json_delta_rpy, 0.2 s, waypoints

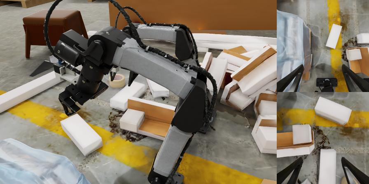R 385 -72 188, 0 49 -87, 100 8 4, 93. L 279 277 310, 49 -1 -87, 2 -100 2, 93. Camera -143 626 684, 44 -72 -54, -85 -52 0

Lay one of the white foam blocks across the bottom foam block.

{"right": {"position": {"x": 28.4, "y": -56.5, "z": -23.9}, "rotation": {"roll": 8.7, "pitch": 2.4, "yaw": 0.8}, "grip": 1.00}, "left": {"position": {"x": -0.1, "y": 0.0, "z": 0.0}}}
